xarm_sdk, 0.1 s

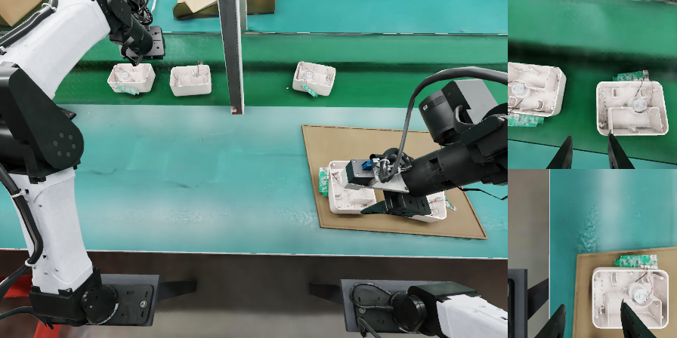R 197 -213 138, 0 44 -90, 100 0 0, 49. L 596 280 135, 57 9 -82, 14 -99 -1, 30. Camera 56 -7 552, 43 2 -90, 2 -100 -1
right.set_servo_cartesian([197.2, -213.3, 138.4, -179.8, -26.0, 90.1])
right.set_gripper_position(455)
left.set_servo_cartesian([596.5, 280.2, 135.1, -179.0, -35.4, 7.3])
left.set_gripper_position(277)

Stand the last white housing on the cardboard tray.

right.set_servo_cartesian([200.0, -212.5, 140.3, -180.2, -26.1, 90.2])
right.set_gripper_position(461)
left.set_servo_cartesian([596.5, 280.2, 135.1, -179.0, -35.3, 7.3])
left.set_gripper_position(281)
